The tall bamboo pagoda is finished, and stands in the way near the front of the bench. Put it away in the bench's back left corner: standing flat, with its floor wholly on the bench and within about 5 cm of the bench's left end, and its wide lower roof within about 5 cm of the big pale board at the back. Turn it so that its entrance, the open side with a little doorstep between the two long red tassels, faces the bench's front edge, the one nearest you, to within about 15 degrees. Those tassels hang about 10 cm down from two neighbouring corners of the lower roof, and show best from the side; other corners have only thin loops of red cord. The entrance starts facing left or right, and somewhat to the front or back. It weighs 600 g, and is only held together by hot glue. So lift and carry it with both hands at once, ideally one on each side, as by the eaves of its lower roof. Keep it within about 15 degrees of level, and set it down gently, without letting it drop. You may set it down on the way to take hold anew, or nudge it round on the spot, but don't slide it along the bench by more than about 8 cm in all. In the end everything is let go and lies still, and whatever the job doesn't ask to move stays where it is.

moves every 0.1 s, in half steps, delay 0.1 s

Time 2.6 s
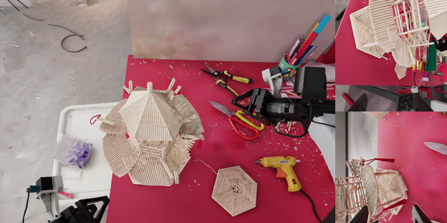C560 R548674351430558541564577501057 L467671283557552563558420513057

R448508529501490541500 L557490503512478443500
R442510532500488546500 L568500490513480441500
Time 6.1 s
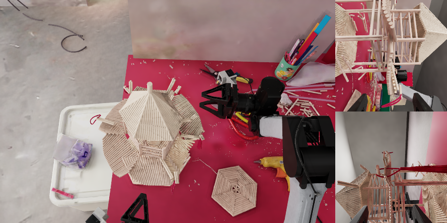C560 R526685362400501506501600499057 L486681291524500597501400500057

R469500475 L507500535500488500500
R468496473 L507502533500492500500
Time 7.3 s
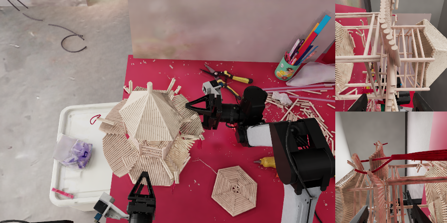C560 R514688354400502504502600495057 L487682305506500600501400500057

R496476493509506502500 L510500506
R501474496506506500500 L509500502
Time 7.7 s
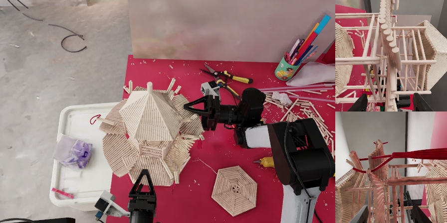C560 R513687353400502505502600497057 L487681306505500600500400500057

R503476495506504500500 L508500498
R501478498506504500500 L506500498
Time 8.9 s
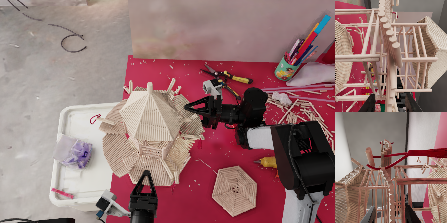C560 R513684353400502507502600500018 L488681306507500600500400500018

R500502500498498501483 L500500500500498500482
R500502500498500501495 L500500500500498500495
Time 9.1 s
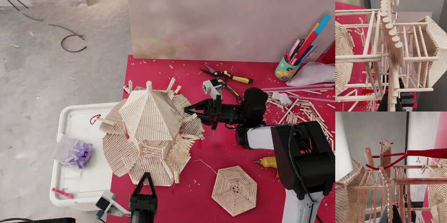C560 R513684353400502507502600500005 L488682306507500600502400500007

L500498500499498498495
L500498500499500498494
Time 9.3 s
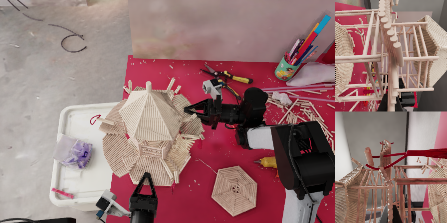C560 R513684353400502507502600500006 L488682306507500600502400500007

R500492500 L500488500
R500480500 L500476500
R500460500 L500456500
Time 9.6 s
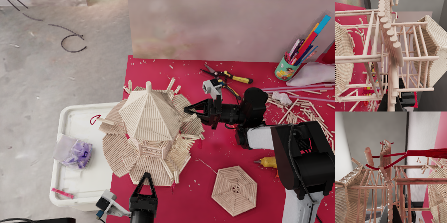C560 R513684353400502507502600499006 L488682306507501600503400501007

R501440502 L500438500
R501430502 L502430499500500494495
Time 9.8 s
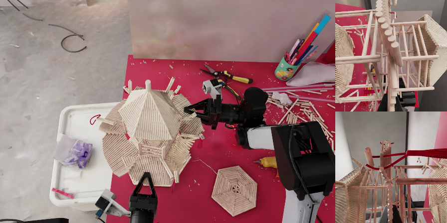C560 R513683352400502507502600498005 L488680306508501600504400501007

R501426502 L502428499502498493495
R501444502 L502446499502498493495
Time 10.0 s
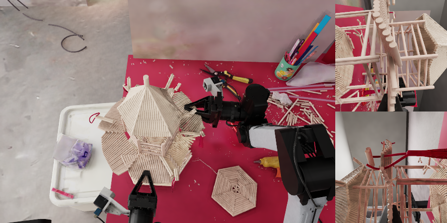C560 R513678352400502507502600497005 L488675306508501600503400501007

R501462502 L502464501
R501472502 L502472501
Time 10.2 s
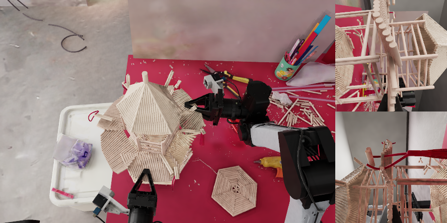C560 R513677352400502507502600497005 L488674306508501600503400501007

R501474502 L502474499
R501474502 L502474499
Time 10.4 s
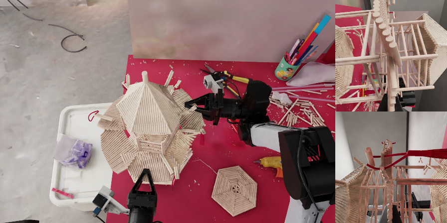C560 R513677353400502507502600497005 L488674306508501600503400501007

R501474502 L502474499
R501478502 L501476502
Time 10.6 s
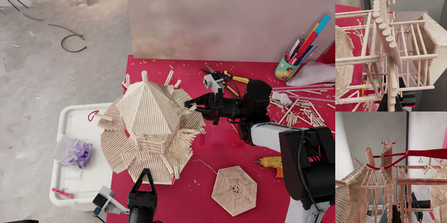C560 R513676353400502507502600497005 L488673306508501600502400501007

R500484500 L501482502
R501490502 L500488500
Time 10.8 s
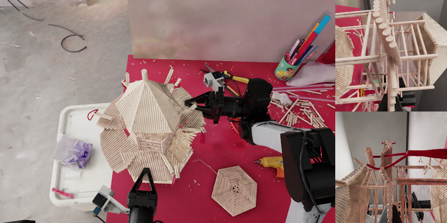C560 R513674353400502507502600498005 L488672306507501600503400500007

R500496500 L500492500
L500494500
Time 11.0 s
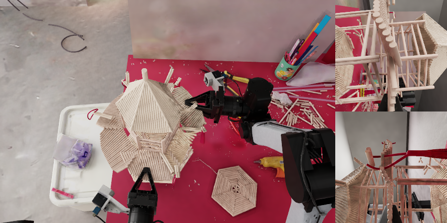C560 R513674353400502507502600498005 L488671306507501600503400500007

L500494500
L500496500
L500496500
L500496500
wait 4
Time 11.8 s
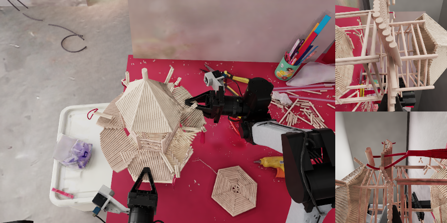C560 R513673353400502506502600498005 L488671306507501600503400500007

R504500501502504499506 L496498507499504496506
R509500502502510499500 L491498513499508496500
R516502504502522499500 L478498527499516496500
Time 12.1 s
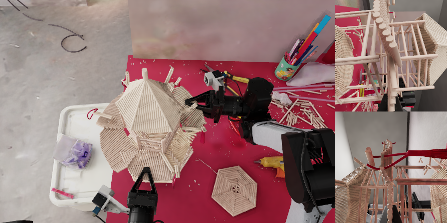C560 R514673353400502507502600498005 L488670307507500600502400500007

R524508504502530499500 L469504537499524498500
R528514503501538498500 L461512548500532500500
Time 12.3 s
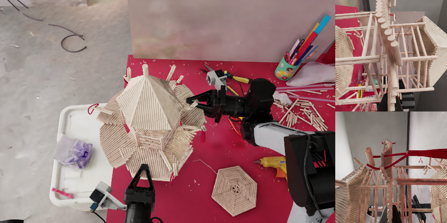C560 R515672353401502516501600498005 L485669310512500599501400500007

R530514502501544498500 L461512554500538500500
R529514499501546498500 L461512562500542500500
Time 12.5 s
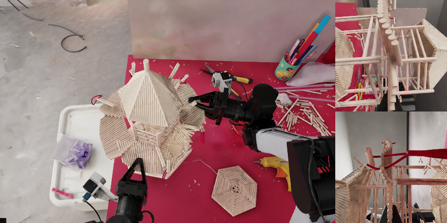C560 R517672354404502528501600497005 L482670314520501598501400501007

R528512497503546497500 L463510564500544500500
R522512496503544497500 L464510566500544500500
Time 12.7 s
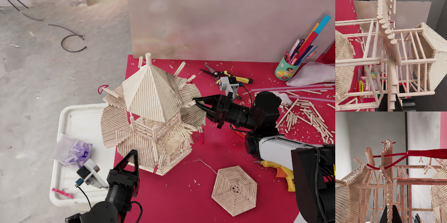C560 R519672354407503538502600496005 L479670319527501596501400501007

R517510495505544497500 L468510565500544500500
R513506494508544498500 L472508565499546498500
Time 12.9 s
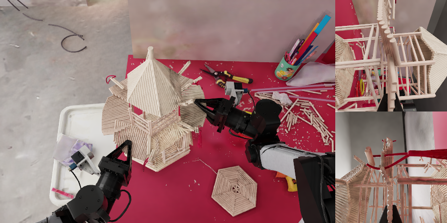C560 R520673354413504549502600495005 L476671326536502593501400502007

R511502493510544497500 L474506565499546498500
R510500497509532495500 L487502543501534498500
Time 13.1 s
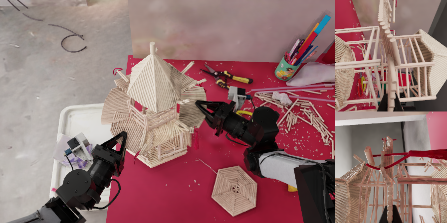C560 R520675352421505561501600493005 L471673333547505588501400505007

R511492501512534497500 L494492547505534497500
R509486502512536497500 L492486556507534496500
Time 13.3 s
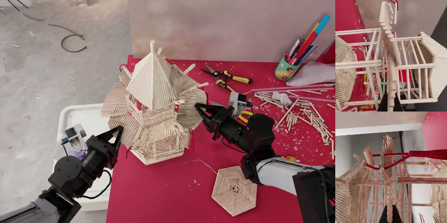C560 R521676352426507567502600492005 L470674337553507584501400507007

R507486502514532496500 L495484549509530495500
R505484503514534496500 L496480553511530495500
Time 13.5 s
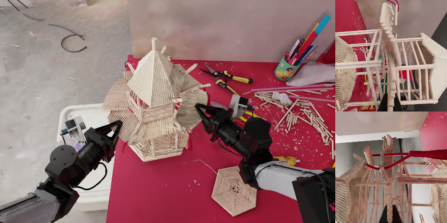C560 R521676352433507574502600491005 L469674343560508580501400508007

R500484500514536496500 L491478560511532495500
R500484500513530494500 L495478551511528495500
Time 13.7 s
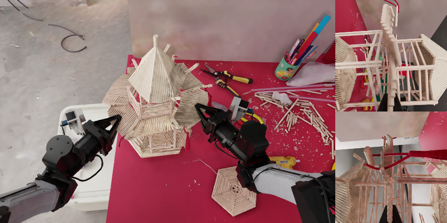C560 R521676353440508579501600491005 L468675347565507576501400509007

R500484500513534494500 L496478555511530495500
R495488497513536494500 L496478561512532497500
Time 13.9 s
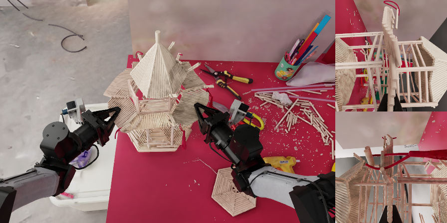C560 R520675353446507584501600492005 L467674352569506572501400508007

R495492497511530493500 L498482554510528497500
R492496500509532494500 L499486558507530496500
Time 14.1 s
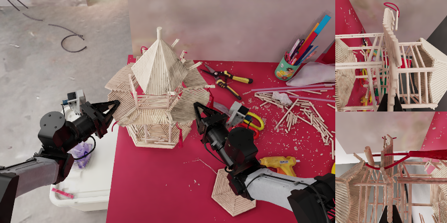C560 R520674353456505590500600494005 L467672358575504566500400506007

R486502502506532492500 L496494563505530497500
R485504504504528491500 L495498557503526497500
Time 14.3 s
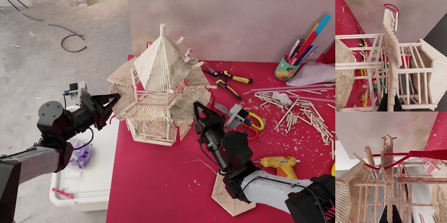C560 R520673353461504592499600495005 L467671361579503562500400505007

R477508508502530491500 L494502564501524498500
R473514509501532489500 L493506568498526499500
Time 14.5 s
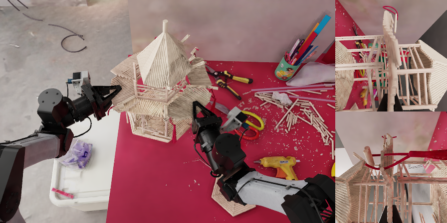C560 R519672353470503595499600497005 L468670367583502555500400503007

R476518511499530490500 L494510564496522499500
R472520512497530490500 L497516567494522500500
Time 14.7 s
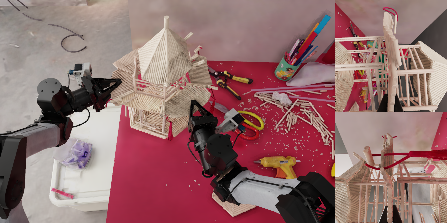C560 R517671354481502598499600498005 L468669374588500547500400501007

R470524510497532490500 L500518570494524500500
R472524512495528489500 L501518564494520500500
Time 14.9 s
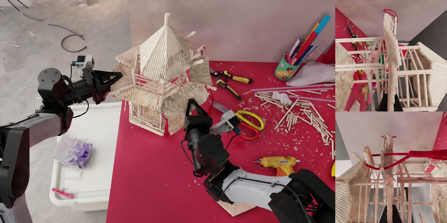C560 R516670355487501599499600499005 L468668377590500543500400501007

R468528513495530489500 L502524568492522500500
R464530512493532488500 L504526569489524499500
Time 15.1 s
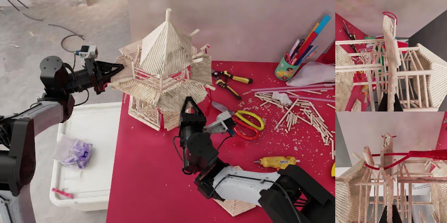C560 R514670356498500600498600500005 L469667384593500536500400499007

R464530514493528488500 L503528565487520499500
R462540514491528488500 L506538567485520500500
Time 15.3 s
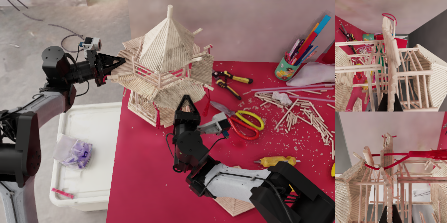C560 R513669357506499600498600501005 L470666389595499530500400497007

R459546515491530488500 L510546570482522501500
R462548514490526486500 L508548562482518501500
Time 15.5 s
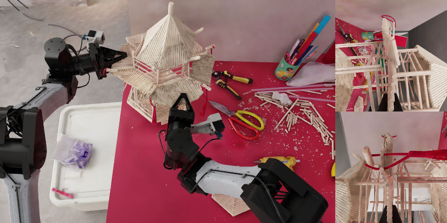C560 R511669359514499599497600501005 L471666394597499523499400496007

R464558514490524486500 L509562556480514501500
R467562509488520487500 L511566547482512501500
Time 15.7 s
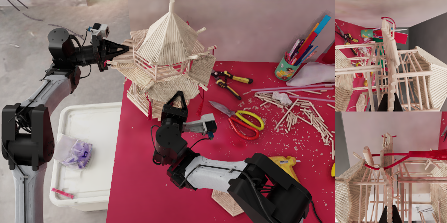C560 R508670361524500597497600501005 L472667399599499516499400496007

R470560510490516486500 L509562543482510501500
R475566507488512485500 L509570535482506501500
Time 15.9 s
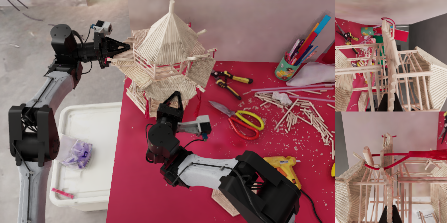C560 R507672362529500596497600501005 L473669403599499511499400496007

R478566504490508486500 L507568527482502501500
R478564504490506486500 L507566525482502501500
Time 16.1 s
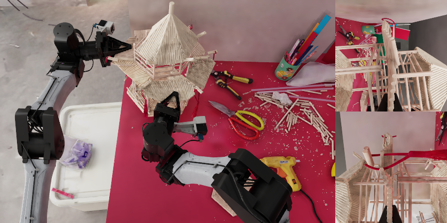C560 R506674362532500595497600501005 L473671404600499509499400497007

R480564501490502486500 L505564519482498501500
R482560501490500486500 L502564516482496501500
